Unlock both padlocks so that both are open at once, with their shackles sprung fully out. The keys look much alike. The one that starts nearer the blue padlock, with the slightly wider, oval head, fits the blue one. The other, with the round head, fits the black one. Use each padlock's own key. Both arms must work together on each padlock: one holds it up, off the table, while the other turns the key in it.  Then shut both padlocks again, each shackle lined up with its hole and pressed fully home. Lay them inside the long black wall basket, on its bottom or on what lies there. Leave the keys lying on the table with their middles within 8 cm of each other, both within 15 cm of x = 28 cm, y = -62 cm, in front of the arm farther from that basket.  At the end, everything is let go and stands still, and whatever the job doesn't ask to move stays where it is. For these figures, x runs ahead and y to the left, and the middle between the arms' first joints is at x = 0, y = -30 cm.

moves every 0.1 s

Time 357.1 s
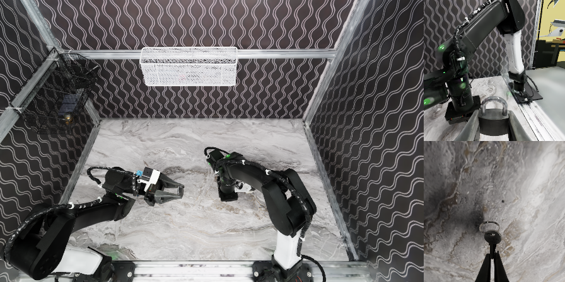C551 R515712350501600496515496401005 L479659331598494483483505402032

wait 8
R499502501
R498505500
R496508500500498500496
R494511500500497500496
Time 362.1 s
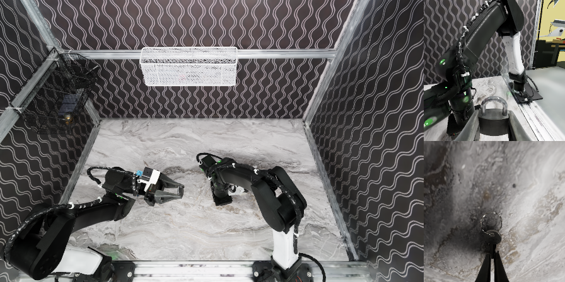C551 R509719348502600497523497403008 L479659331598494483483505402032

R499502497500500501526
R499502498499500500519
R498499500
R498498501
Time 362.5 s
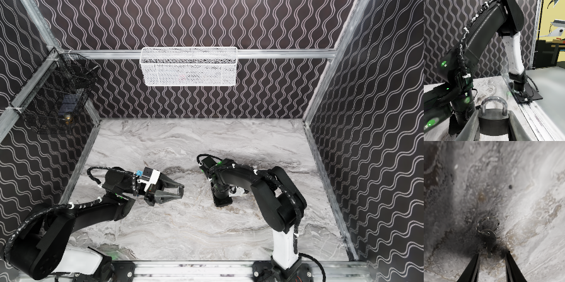C551 R509720348502600496523496403029 L479659331598494483483505402032

R498499501
R498498501
R499499501
R499494501
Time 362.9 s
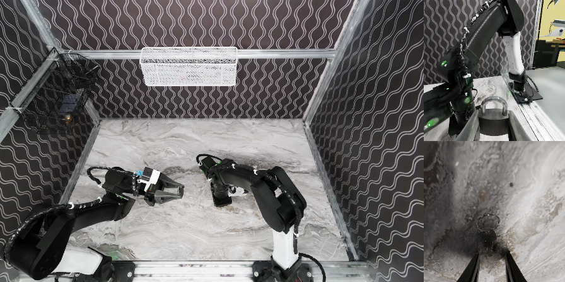C551 R509720348501600496524496403029 L479659331598494483483505402032

R500490501
R501485500500496500500
R502482499500492500500
R504483498500477500500
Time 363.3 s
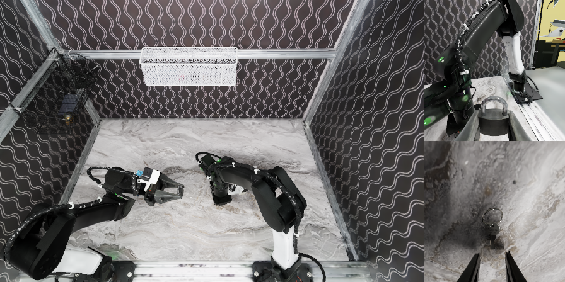C551 R509717348502600496527496404029 L479659331598494483483505402032

R505483499500464500500
R506486500501449500505
R507490501501440500505
R507491501501433500505
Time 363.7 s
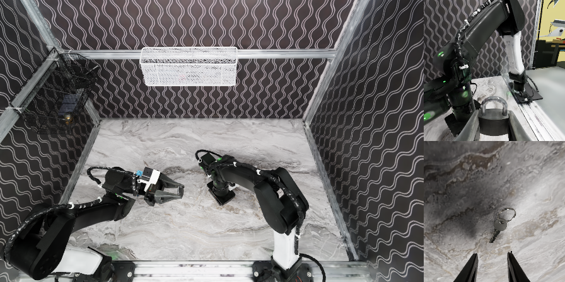C551 R509715347503600496567495426034 L479659331598494483483505402032

R508492501501430500500
R508493502501429500500
R509493502501429501500
R509494502501428501505
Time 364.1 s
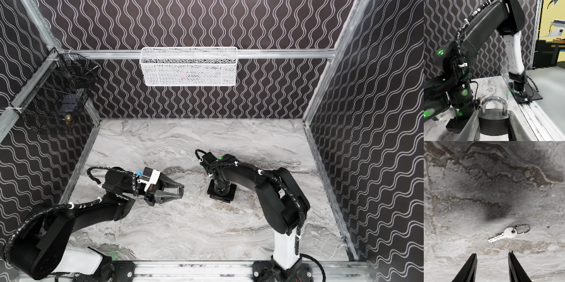C551 R511714347504600498598496483037 L479659331598494483483505402032

R509494502501428501505
R509496501501428500505
R510497500501428500500
R510498500501427500500
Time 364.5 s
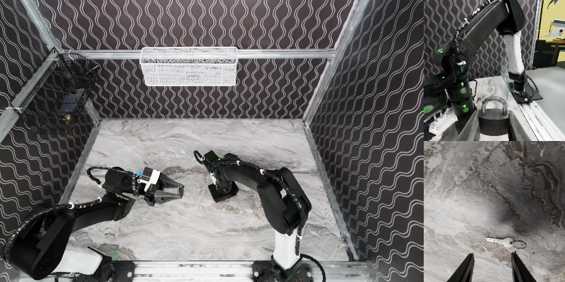C551 R513714348503600500587497548043 L479659331598494483483505402032

R511499500501428500500
R510499500501428500506
R509499500501428500506
R509499501501430501506
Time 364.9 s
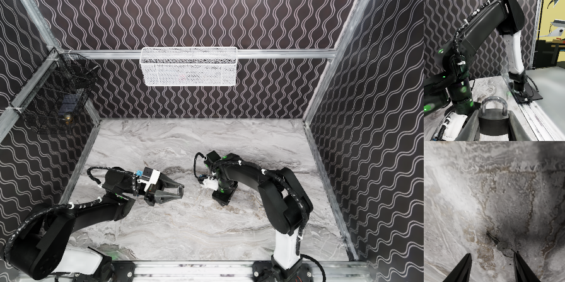C551 R516714349502600501538498593049 L479659331598494483483505402032

R509499502501432501500
R508499502502444501500
R507499501502455501500
R505499500502471500500
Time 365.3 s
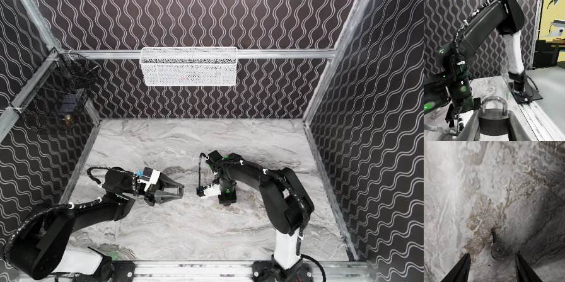C551 R517714350501600501487499599051 L479659331598494483483505402032

R505498501502483500500
R505498501501492500500
R505498500501496500500
R505498500
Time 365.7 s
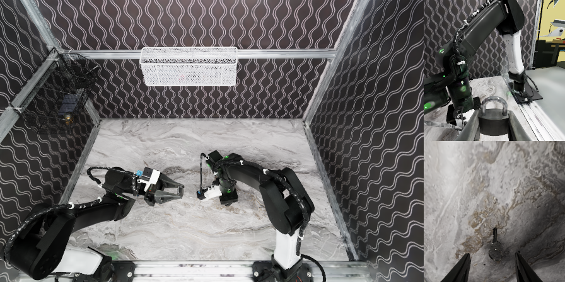C551 R517714350500600501477499597051 L479659331598494483483505402032

R505498500
R504499500
R503500500
hold
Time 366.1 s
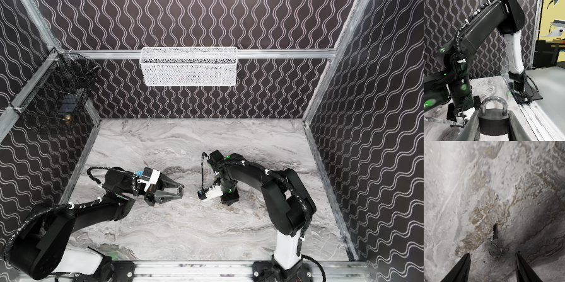C551 R518714350500600502476498597051 L479659331598494483483505402032

hold
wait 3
R501502501500499500500
R501504503
R501508505500497500491
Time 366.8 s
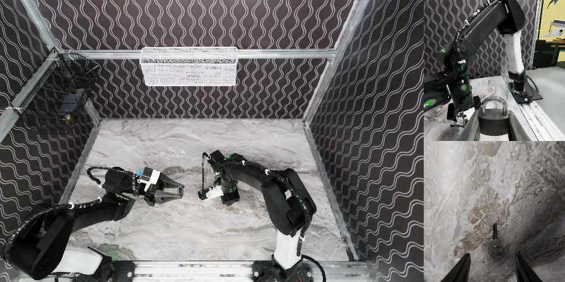C551 R518714351500600503476497597049 L479659331598494483483505402032

R501511505500497500491
R500514504499497500495
R501517502
R500516500
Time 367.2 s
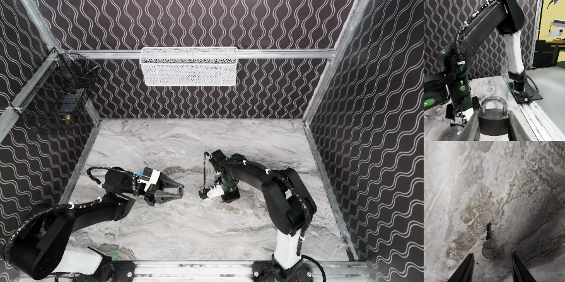C551 R518715352499600505474495596042 L479659331598494483483505402032

R500516499
R500513498
R500512498
R500511497497500499500
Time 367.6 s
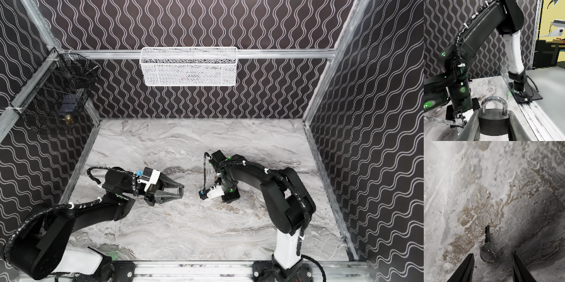C551 R518716353499600505474495596042 L479659331598494483483505402032

R500511497497500498500
R500510497497500498500
R500510497497500498500
R500508498
